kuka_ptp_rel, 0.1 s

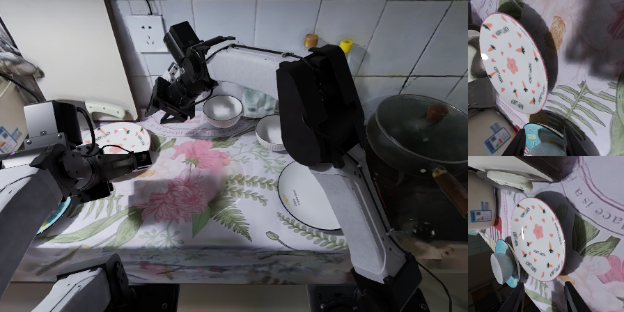R joints 40 134 119 -39 -32 42, 392 211 119, 5 72 -69, 15 -69 -71, 41. L joints 16 50 30 -34 -4 87, 233 307 96, 55 23 -80, -76 -26 -59, 39. Camera -88 14 544, 64 1 -77, 0 -100 -1

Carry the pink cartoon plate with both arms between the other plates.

R: PTP_REL {A1 0.08, A2 0.49, A3 -0.16, A4 0.55, A5 -0.06, A6 -0.12}
R: GRIP(41.3)
L: PTP_REL {A1 0.66, A2 0.29, A3 -1.15, A4 2.09, A5 0.70, A6 1.49}
